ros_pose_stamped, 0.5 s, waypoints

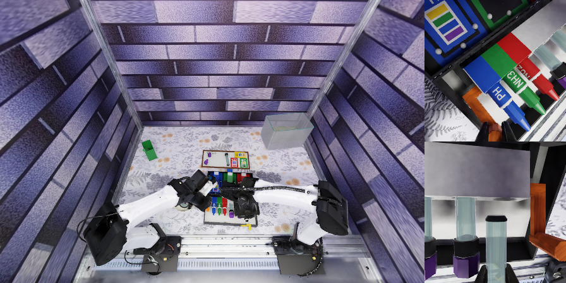R 107 -86 78, -4 -13 -99, 2 -99 13, 16. L 154 87 83, 8 -45 -89, -62 -72 30, 14. Camera -143 68 886, 65 0 -76, 0 -100 0
right_pose: {position: {x: 0.1066, y: -0.0863, z: 0.0780}, orientation: {x: 0.998, y: 0.006, z: -0.022, w: 0.064}}
right_gripper: {position: 0.0162}
left_pose: {position: {x: 0.1537, y: 0.0869, z: 0.0827}, orientation: {x: 0.921, y: -0.313, z: 0.112, w: 0.204}}
left_gripper: {position: 0.0141}

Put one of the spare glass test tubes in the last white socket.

right_pose: {position: {x: 0.1075, y: -0.0931, z: 0.0726}, orientation: {x: 0.997, y: 0.009, z: -0.030, w: 0.077}}
right_gripper: {position: 0.0004}
left_pose: {position: {x: 0.1537, y: 0.0870, z: 0.0828}, orientation: {x: 0.921, y: -0.313, z: 0.112, w: 0.203}}
left_gripper: {position: 0.0000}
